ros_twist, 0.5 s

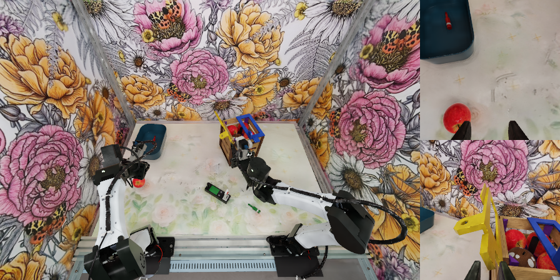R 349 -52 263, 94 33 0, 33 -94 10, 18. L 278 345 202, 64 -18 -75, -26 -97 1, 36. Camera -138 63 879, 64 -1 -77, 0 -100 1

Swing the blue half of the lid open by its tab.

right_twist: {linear: {x: 0.019, y: -0.067, z: -0.023}, angular: {x: -0.65, y: -0.22, z: 0.00}}
right_gripper: {position: 0.036}
left_twist: {linear: {x: 0.000, y: 0.000, z: 0.000}, angular: {x: 0.00, y: 0.00, z: 0.00}}
left_gripper: {position: 0.036}
